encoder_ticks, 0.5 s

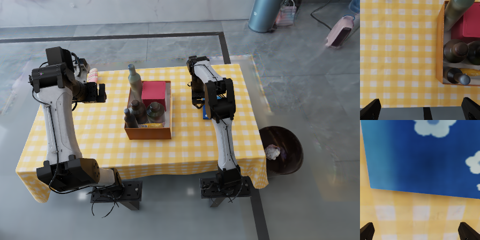R joints 12 134 114 -72 4 103, 440 -151 50, -1 -8 -100, -100 3 1, 95. L joints 13 76 97 -84 6 10, 272 276 309, 45 1 -89, 2 -100 0, 95. Camera -198 -39 893, 52 -1 -85, -4 -100 -1
2184,3569,3349,1229,2099,3224,95,2196,2918,3152,1091,2111,2167,95

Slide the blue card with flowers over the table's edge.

2184,3603,3372,1218,2087,3265,95,2196,2918,3152,1091,2111,2167,95
